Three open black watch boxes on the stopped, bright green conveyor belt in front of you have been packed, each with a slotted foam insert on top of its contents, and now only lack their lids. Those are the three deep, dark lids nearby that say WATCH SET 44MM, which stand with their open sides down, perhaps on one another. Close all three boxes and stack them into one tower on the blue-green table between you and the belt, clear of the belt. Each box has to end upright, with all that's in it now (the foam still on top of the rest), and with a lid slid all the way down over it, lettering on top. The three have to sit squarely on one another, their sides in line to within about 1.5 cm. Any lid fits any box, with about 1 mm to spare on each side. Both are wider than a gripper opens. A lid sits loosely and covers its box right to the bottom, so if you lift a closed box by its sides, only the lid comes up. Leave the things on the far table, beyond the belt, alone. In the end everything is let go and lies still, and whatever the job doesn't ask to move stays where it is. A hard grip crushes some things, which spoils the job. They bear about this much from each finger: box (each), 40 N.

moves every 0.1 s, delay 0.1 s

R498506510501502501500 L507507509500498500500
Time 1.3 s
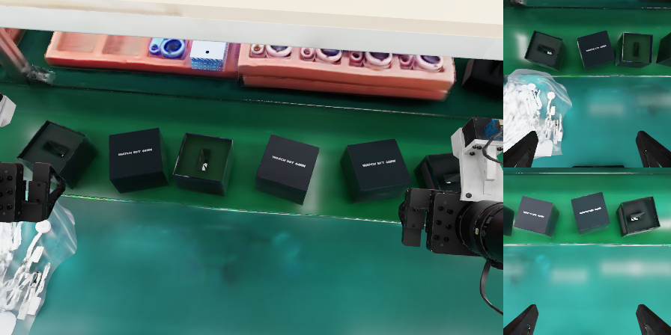C563 R558616299502588547600502492095 L423613310506587549599499490095

R495512519502503502500 L515513519500497500500
R491518527501504503500 L523520526
R490521531501504503500 L524521532500496500500
R490521533501505503500 L524520533501496501500
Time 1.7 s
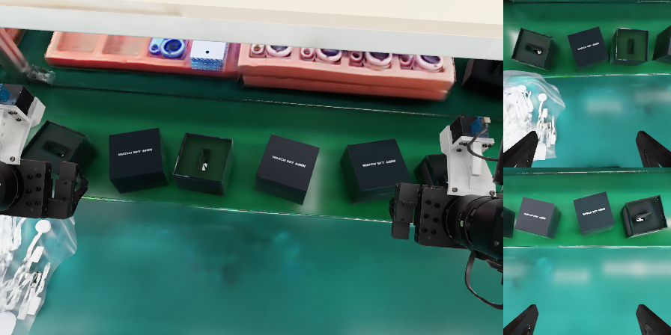C563 R555621304500589546599505491095 L431619314507589544599498487095

R494514524502504502500 L514511527502495501500
R494513525502504503500 L515512525502496500500
R492515526502504503500 L518513526502496500500
R488522530500504504500 L524519529500498500500
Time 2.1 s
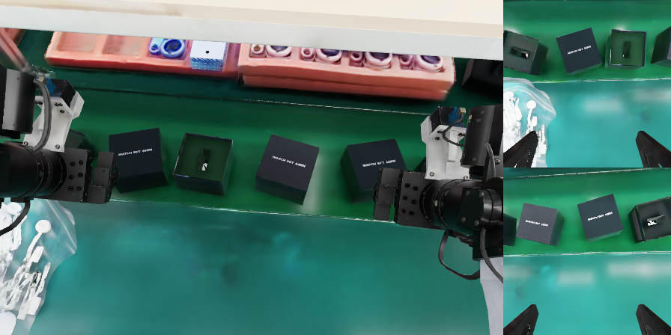C563 R553626311498589546599508489095 L438624320506590543599499488095

R491518524500503503500 L520516524
R492517524500504503493 L519516524500498500500
R491517526501504504493 L521515525500498501500
R487522529500504505500 L526519528499498501500
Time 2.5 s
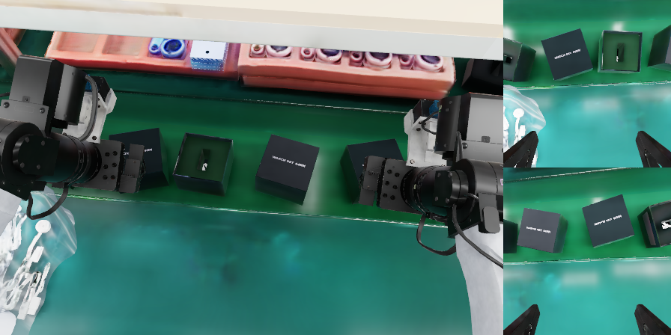C563 R549634318496590544598511486088 L447633326506593537599499485095

R490519523500503504500 L520513524
R490519523500503504483 L519510525502498500487
R488518525501503504483 L521506527503498500487
R485522529500503505491 L527511532502499500493
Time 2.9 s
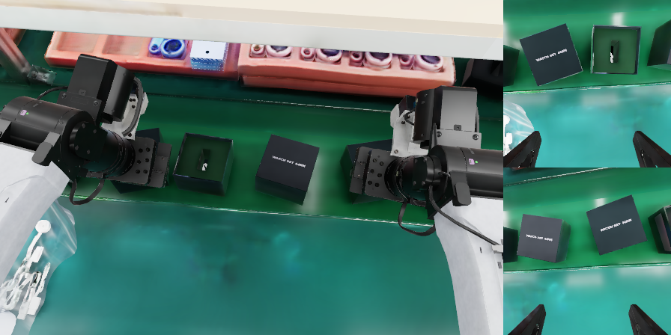C563 R547639324494590543598514484072 L453638330506594533599499485083

R488518522499503504500 L522509526
R489519522500503505484 L521512524501498500491
R488518524501503505484 L521511525501498500491
R484522529501503506491 L527514530501499500495
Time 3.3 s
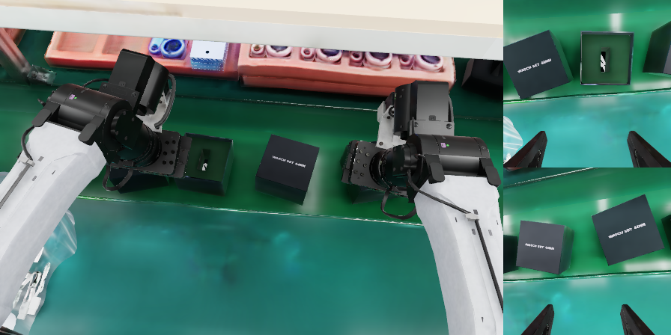C563 R545645330493591542597517481057 L460644336506595530599499484074

R486519523500502505500 L521512524
R486519522500502505483 L521515522500499500491
R487517523501502505483 L521514524501499500491
R485522527501501505491 L527517529500499500495
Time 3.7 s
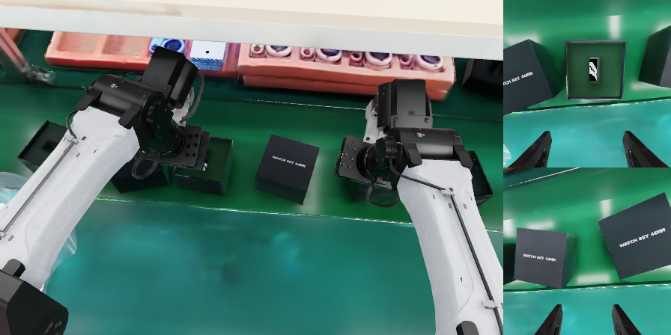C563 R542653336491591540596519478040 L468650342506596527598499482065

R487517522501501505500 L521515521
R488515520501501504483 L518518518500499501491
R489511519502501504483 L515517516500499501491
R489513518502501504491 L516516519501499500495
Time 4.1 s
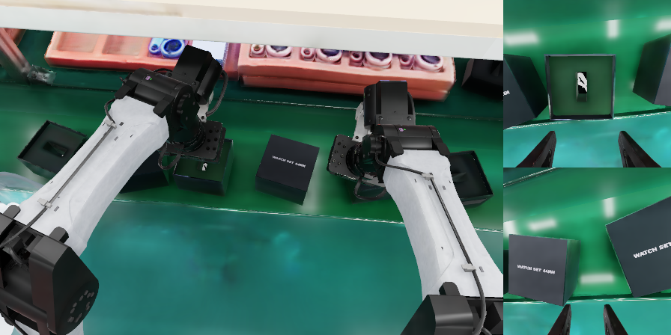C563 R540661340489592538595521477024 L475658347505597524598499481057

R489514517502501504500 L516516518
R491511514502500503500 L512513514
R492510510501500503500 L509510512
R493511507 L506508511502499500500
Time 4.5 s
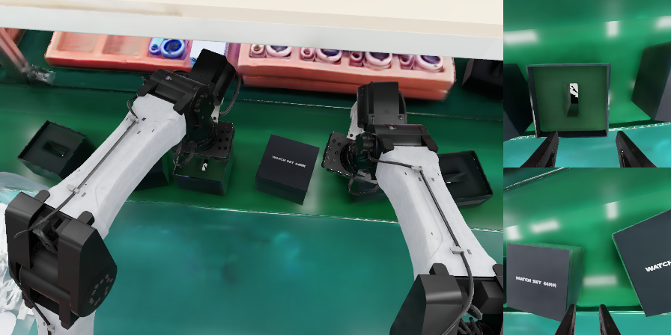C563 R539664343488591539594523476024 L478663349505597522598499480056

R493512504 L505508510
R493513503 L504510509
R494514501 L505510509
R494514502 L505510508
